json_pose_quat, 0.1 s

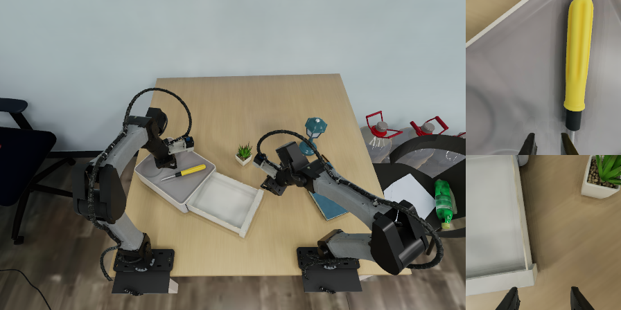R 238 -116 118, 31 48 -82, 83 -56 -1, 43. L 313 225 128, 6 -22 -97, -94 -35 2, 22. Camera -195 -15 930, 56 2 -83, -1 -100 -3
{"right": {"position": [0.238, -0.116, 0.118], "rotation": [0.145, -0.845, -0.443, -0.261], "gripper": 0.043}, "left": {"position": [0.313, 0.225, 0.128], "rotation": [0.075, 0.817, -0.565, 0.089], "gripper": 0.022}}

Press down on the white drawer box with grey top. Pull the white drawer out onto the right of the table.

{"right": {"position": [0.241, -0.087, 0.108], "rotation": [0.169, -0.814, -0.480, -0.282]}, "left": {"position": [0.316, 0.254, 0.138], "rotation": [0.071, 0.811, -0.572, 0.094], "gripper": 0.007}}
